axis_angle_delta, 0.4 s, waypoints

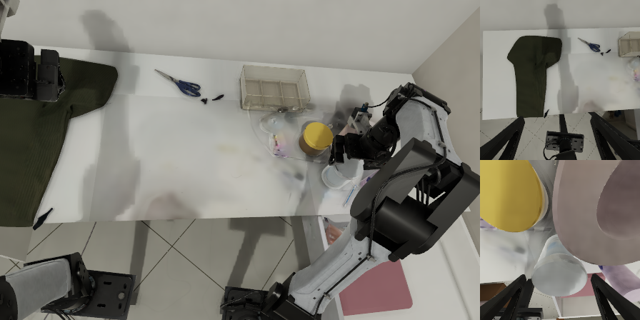R 355 -366 93, 0 0 -100, 4 -100 0, 93. L 261 272 319, 47 4 -88, 13 -99 2, 94. Camera -5 -5 699, 46 -12 -88, 10 -98 18

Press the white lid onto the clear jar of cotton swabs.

right position: -0.8 0.8 4.2; rotation: 0.07 -0.91 0.41 0.9; gripper: 9.4
left rotation: 0.41 0.61 -0.68 0.1; gripper: 9.5
